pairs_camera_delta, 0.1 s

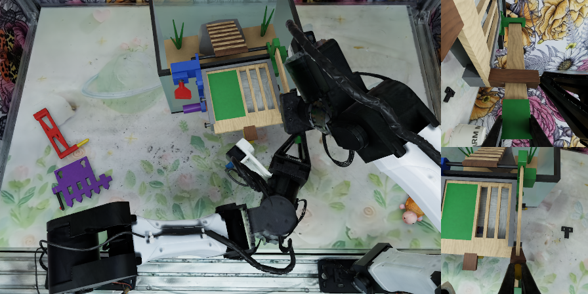R 139 -80 632, -11 -22 97, 97 -22 6, 9. L 146 -16 657, 35 -89 30, -3 -33 -94, 28. Camera 844, -2 -34 -94

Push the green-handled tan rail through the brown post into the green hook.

R: position x=+0 y=+0 z=+0 grip=-4 | L: position x=-1 y=-7 z=+4 rotation rx=+0.3 ry=-0.7 rz=-0.2 grip=-28
